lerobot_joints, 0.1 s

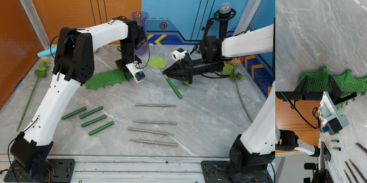R joints 7 100 60 -33 -77 15, 300 -103 153, -5 97 -22, 5 -22 -97, 9. L joints -32 146 135 -79 0 116, 422 45 33, 2 -1 -100, -53 85 -2, 29. Camera -157 -1 541, 68 1 -73, 1 -100 0
{"right_j1.pos": 6.6, "right_j2.pos": 100.2, "right_j3.pos": 59.9, "right_j4.pos": -33.4, "right_j5.pos": -76.5, "right_j6.pos": 14.9, "right_grip.pos": 9, "left_j1.pos": -32.0, "left_j2.pos": 145.8, "left_j3.pos": 135.2, "left_j4.pos": -78.7, "left_j5.pos": -0.1, "left_j6.pos": 116.3, "left_grip.pos": 31}

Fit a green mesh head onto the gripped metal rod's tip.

{"right_j1.pos": 6.6, "right_j2.pos": 100.2, "right_j3.pos": 59.9, "right_j4.pos": -33.4, "right_j5.pos": -76.5, "right_j6.pos": 14.9, "right_grip.pos": 0, "left_j1.pos": -31.8, "left_j2.pos": 146.9, "left_j3.pos": 133.2, "left_j4.pos": -77.7, "left_j5.pos": 0.6, "left_j6.pos": 116.6, "left_grip.pos": 32}
